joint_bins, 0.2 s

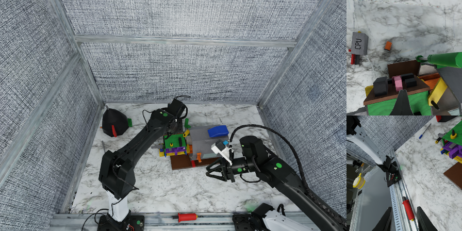R joints 30 56 52 -40 -52 2, 149 -64 253, -1 90 -44, 77 -28 -57, 35. L joints -33 106 100 -57 -6 -33, 388 69 196, 44 -17 -88, -3 -99 17, 0. Camera -92 98 900, 63 -3 -78, -1 -100 3

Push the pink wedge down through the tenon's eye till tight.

128 128 128 128 128 128 97 130 128 123 132 133 128 0
